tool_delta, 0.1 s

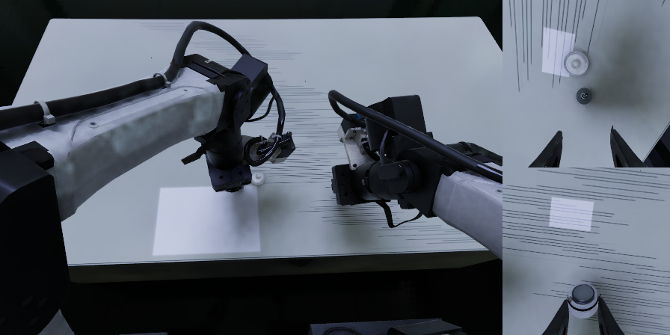R 186 494 227, -9 93 36, 99 3 16, 26. L -27 492 242, 6 100 4, 25 2 -97, 45. Camera 561, 2 88 47, 100 -3 0

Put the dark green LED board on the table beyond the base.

R489506527496482501474 L488496516497492504499
